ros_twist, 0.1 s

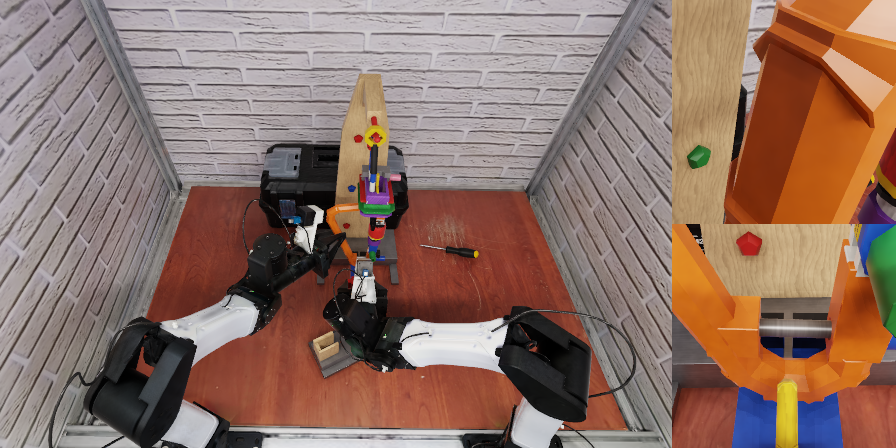R 318 2 127, 92 0 -39, 0 -100 0, 59. L 375 56 238, 67 -74 -6, -71 -67 22, 16. Camera -116 65 887, 63 -1 -78, 1 -100 1

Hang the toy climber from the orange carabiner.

right_twist: {linear: {x: -0.003, y: 0.003, z: 0.003}, angular: {x: 0.00, y: 0.00, z: 0.00}}
right_gripper: {position: 0.018}
left_twist: {linear: {x: 0.000, y: 0.000, z: 0.000}, angular: {x: 0.00, y: 0.00, z: 0.00}}
left_gripper: {position: 0.001}
